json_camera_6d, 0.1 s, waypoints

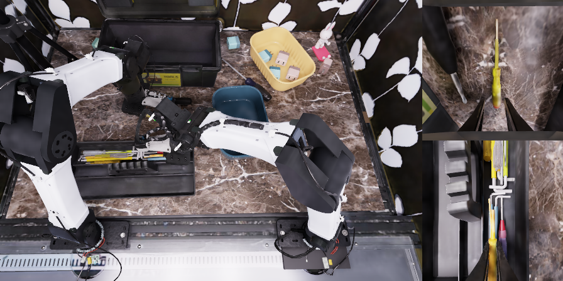R -125 43 695, -45 35 82, -4 -93 38, 12. L -224 -98 761, -3 36 93, -11 93 -36, 33. Camera 700, 3 -38 -93
{"right": {"position": [-0.125, 0.043, 0.695], "rotation": [-0.892, -0.139, -0.430, -0.038, -0.925, 0.377], "gripper": 0.012}, "left": {"position": [-0.224, -0.098, 0.761], "rotation": [0.993, 0.114, -0.016, -0.112, 0.927, -0.359], "gripper": 0.033}}

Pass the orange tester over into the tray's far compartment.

{"right": {"position": [-0.125, 0.043, 0.696], "rotation": [-0.892, -0.137, -0.431, -0.035, -0.929, 0.369], "gripper": 0.000}, "left": {"position": [-0.224, -0.091, 0.771], "rotation": [0.993, 0.114, -0.005, -0.108, 0.918, -0.381], "gripper": 0.034}}
